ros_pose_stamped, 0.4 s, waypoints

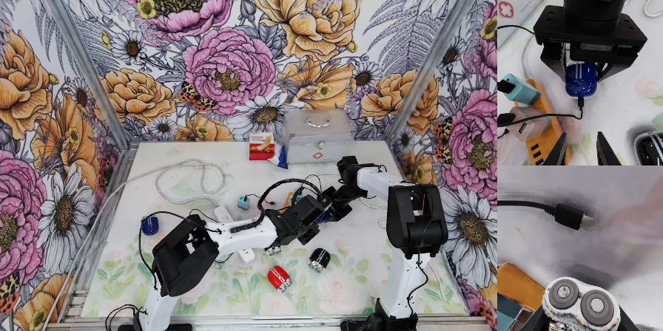R 366 -209 31, 1 42 -91, -77 -58 -27, 55. L 300 -142 95, 51 -48 -72, -79 -59 -17, 29. Camera -130 51 881, 65 -1 -76, -2 -100 0
right_pose: {position: {x: 0.3661, y: -0.2092, z: 0.0309}, orientation: {x: -0.884, y: 0.415, z: 0.089, w: 0.197}}
right_gripper: {position: 0.0555}
left_pose: {position: {x: 0.3002, y: -0.1416, z: 0.0950}, orientation: {x: 0.815, y: -0.442, z: 0.362, w: 0.095}}
left_gripper: {position: 0.0288}

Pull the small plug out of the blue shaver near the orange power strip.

right_pose: {position: {x: 0.3672, y: -0.2180, z: 0.0589}, orientation: {x: -0.874, y: 0.414, z: 0.085, w: 0.240}}
right_gripper: {position: 0.0151}
left_pose: {position: {x: 0.3143, y: -0.1539, z: 0.0957}, orientation: {x: 0.812, y: -0.435, z: 0.374, w: 0.110}}
left_gripper: {position: 0.0276}
